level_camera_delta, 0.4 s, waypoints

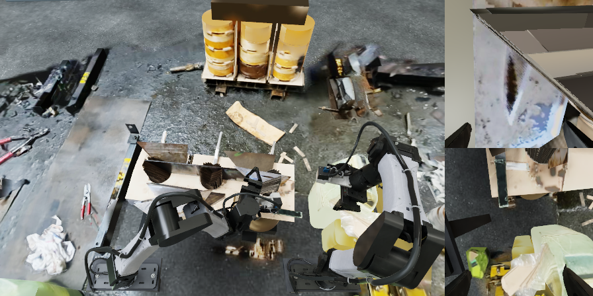R 337 740 315, -30 95 5, 23 2 97, 91. L 94 825 419, 30 13 94, -8 99 -11, 91. Camera 889, -2 83 56, 100 3 0

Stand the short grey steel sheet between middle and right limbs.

R500500500500500500501 L499490505481498499501
